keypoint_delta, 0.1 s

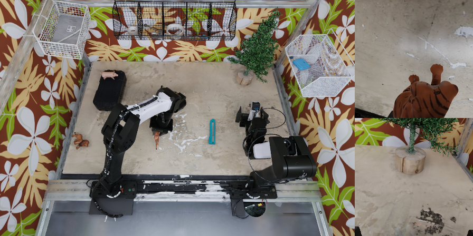R 351 868 525, 18 22 96, 98 -10 -16, 91. L -97 907 417, -31 94 -16, 95 30 -8, 25. Camera 980, 0 88 48, 100 0 0

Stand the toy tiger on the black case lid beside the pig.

R500500500500500500500500500 L468473525481496511504502522
